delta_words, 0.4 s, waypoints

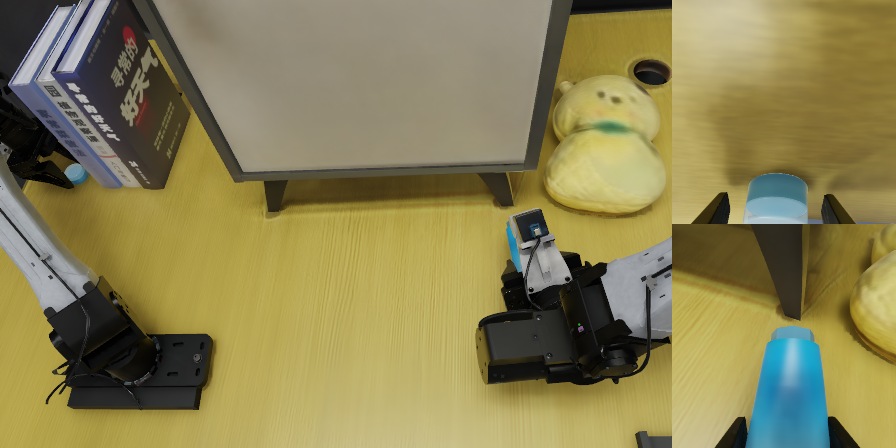R 133 682 334, -9 54 84, 97 -14 19, 45. L -583 708 588, 29 96 -5, 11 2 99, 52. Camera 728, -15 84 52, 99 17 0

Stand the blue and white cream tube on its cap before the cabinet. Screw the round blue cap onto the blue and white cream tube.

R right 0 close 10 L right 1 down 2 tipaway 1 close 20
